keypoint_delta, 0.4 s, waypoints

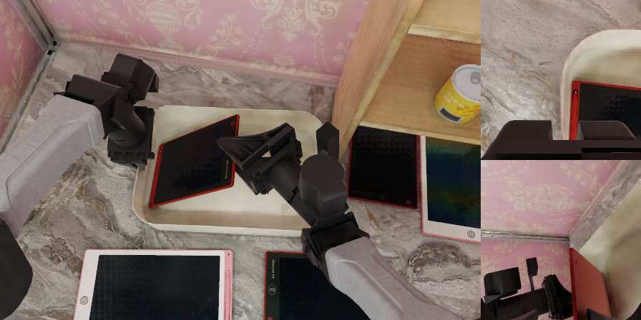R -19 612 301, -60 17 78, 21 98 -5, 58. L -190 708 318, 1 97 24, 100 0 -4, 2. Camera 775, 0 91 42, 100 -1 0

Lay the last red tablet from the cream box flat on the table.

R501497503503500500500492502 L500500500495500500504500500
